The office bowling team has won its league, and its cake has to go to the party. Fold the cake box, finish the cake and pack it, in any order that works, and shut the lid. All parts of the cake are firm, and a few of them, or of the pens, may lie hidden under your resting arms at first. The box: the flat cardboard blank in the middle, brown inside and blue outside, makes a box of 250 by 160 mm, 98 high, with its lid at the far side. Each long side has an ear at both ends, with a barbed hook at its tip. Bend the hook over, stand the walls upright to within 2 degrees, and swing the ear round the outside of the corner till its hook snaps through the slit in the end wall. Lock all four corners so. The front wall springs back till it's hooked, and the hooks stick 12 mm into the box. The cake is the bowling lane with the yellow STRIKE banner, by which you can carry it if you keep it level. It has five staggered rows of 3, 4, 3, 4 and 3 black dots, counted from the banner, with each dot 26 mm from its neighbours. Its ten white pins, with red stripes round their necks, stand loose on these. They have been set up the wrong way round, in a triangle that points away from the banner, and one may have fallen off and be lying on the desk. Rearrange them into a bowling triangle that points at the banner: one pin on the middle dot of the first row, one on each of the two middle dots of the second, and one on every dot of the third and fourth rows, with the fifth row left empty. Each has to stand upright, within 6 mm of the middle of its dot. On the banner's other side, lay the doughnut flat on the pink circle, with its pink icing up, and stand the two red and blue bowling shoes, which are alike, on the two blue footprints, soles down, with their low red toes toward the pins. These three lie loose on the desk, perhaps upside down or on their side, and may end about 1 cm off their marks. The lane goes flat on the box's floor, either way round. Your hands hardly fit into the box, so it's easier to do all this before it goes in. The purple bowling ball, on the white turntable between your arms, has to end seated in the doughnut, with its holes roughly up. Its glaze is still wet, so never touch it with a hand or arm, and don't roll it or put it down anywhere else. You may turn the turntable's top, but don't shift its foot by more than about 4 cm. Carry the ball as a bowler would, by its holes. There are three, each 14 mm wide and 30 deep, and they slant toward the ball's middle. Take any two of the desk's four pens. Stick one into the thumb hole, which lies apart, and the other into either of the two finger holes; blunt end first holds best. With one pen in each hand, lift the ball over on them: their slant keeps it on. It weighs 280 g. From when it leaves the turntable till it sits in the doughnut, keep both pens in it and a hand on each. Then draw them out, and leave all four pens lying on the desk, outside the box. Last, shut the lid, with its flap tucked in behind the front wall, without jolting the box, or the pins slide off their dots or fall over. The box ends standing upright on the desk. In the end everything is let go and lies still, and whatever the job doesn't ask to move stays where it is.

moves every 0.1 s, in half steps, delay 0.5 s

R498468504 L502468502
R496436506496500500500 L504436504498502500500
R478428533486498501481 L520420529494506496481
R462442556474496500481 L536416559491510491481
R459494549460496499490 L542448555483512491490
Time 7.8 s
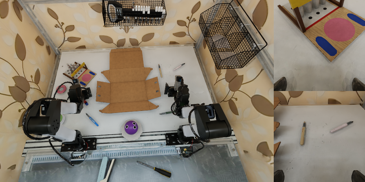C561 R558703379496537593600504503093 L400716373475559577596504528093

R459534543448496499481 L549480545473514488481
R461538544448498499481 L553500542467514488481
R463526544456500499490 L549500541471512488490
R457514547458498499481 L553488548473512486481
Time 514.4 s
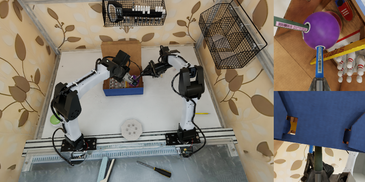C561 R504688385410540483525514404009 L478687385518588545441546433009

R506504500 L490502497
R506504502 L490502499
R506504502 L490502499
R506504502 L490502499
R506504502 L490502499
R506504502 L490502499
R504504502 L490502499
R510502501 L488500497
R514500501 L488498497
R512502501 L488498497
R510502503 L486498499500496504491
R508502505 L484498499500496506491
R508502505 L484498501500496506491
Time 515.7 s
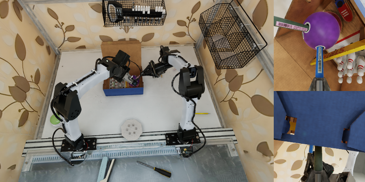C561 R504688385410540482525513404009 L478687384519588544441546433009

R506502504 L482498501500494506491
R506502504 L482498501502494506491
R506502504 L482498501502494506491
R506502504 L482498501502494506491
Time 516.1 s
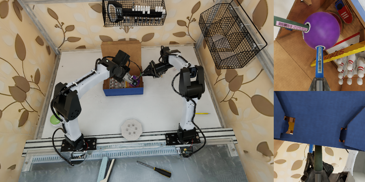C561 R505688385410540482525513404009 L479687384520588543441546433009

R506502504 L482498501502494506491
R506502504 L482498501500494506491
R506502504 L482498501500494506491
R506502504 L482498501500494506491
R506502504 L484498501500496506491
R506502504 L484498501500496506491
R504502502 L484498501500494506491
R504504502 L482498501500494506491
R504504502 L482498501499494508491
R504504502 L482498501499494508491
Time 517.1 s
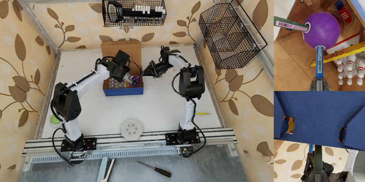C561 R505687385410540482525512404009 L479687384520588543441546434009

R504504502 L482498501499494508491
R504504502 L482498501500494506491
R504504502 L482498501499494508491
R502504504 L482498501500494506491
R502504504 L480498503500496506491
R500504506 L480498503500496506491
R500504506 L480498505500496506491
R499504508 L480498505500496506491
R497506508 L480498505500496506491
R497506508 L480498505500496506491
R497508508 L480498505499496508491
R495510510 L480498505499496508491
R495510510 L480498505499496508491
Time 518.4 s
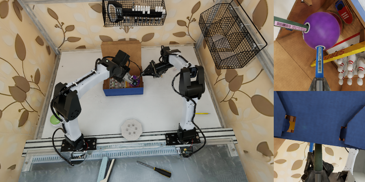C561 R505687385410540482525513404009 L479687384520588543442547433009

R495510508 L480498505499496508491
R496510506 L480498505499498508491
R496512506 L482498505499498508491
R496512506 L482498503499498508491
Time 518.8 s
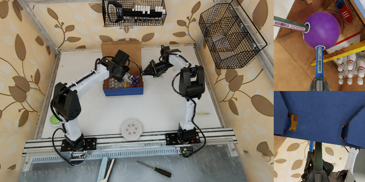C561 R505687385410540482525513404009 L478687385520588544442547433009

R496512506 L482498503499498508491
R496512506 L482498503499498508491
R496512506 L482498503499498508491
R496510506 L482498503499498508491
R496510504 L482498503499498508491
R498508504 L484498503500498506491
R500508502 L486500501500498506491
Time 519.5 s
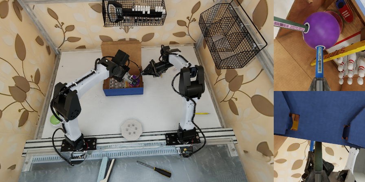C561 R505686386410540482525513404009 L478687385520588544442547433009

R502508502 L488502499500498506491
R502508502 L490502499
R502508502 L490504499500498506491
R502508502 L490504499
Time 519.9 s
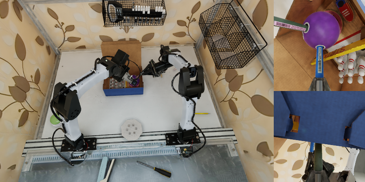C561 R504687386410540482525513404009 L478687385520588544442547433009

R502508502 L490504499
R502508500 L490504499
R502508500 L490504499
R504506500 L490504499
R504506500 L492504497
R504506500 L492504497
R504506500 L494504498
R504506500 L494504498
R504506500 L494504498
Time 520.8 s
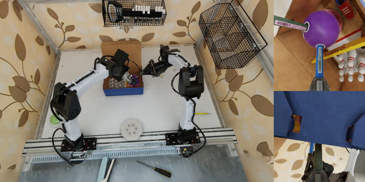C561 R504687386410540483525514404009 L477686385519588544441546434009

R504506500 L494506498
R504506500 L494506498
R504506500 L494506498
R504506500 L496506496
R504506500 L496506496
R506500500 L492500495
R510494501 L488496495
R514490501 L484490495
R516486501 L480484495
R516484499 L478480495
R520484499 L478478493
R520484499 L478478493
R520484497 L481480491
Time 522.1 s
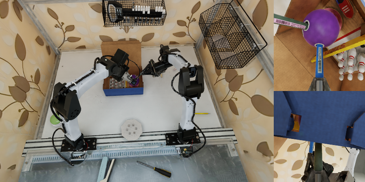C561 R504686386410541482525513404009 L477686385519588544441546434009

R520482497 L481482491
R520482497 L479480489
R524472498 L477474486
R528466498 L475464486
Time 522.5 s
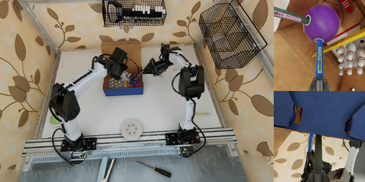C561 R505684386411541482525513404009 L475683386518587545441546434009

R532462496 L473458484
R535464492 L473458484
R527478490 L481474481494502498491
R517490489 L493490482492504497491
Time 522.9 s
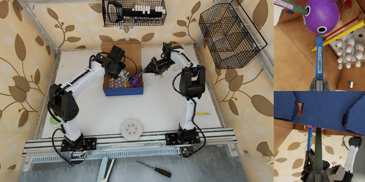C561 R508681386411541482525513404009 L472681386517588545441546433009

R509500489 L501502482492504497491
R507502492 L505504484492504497491
R506502494 L507504486494504496491
R506502496 L507504488494504496491
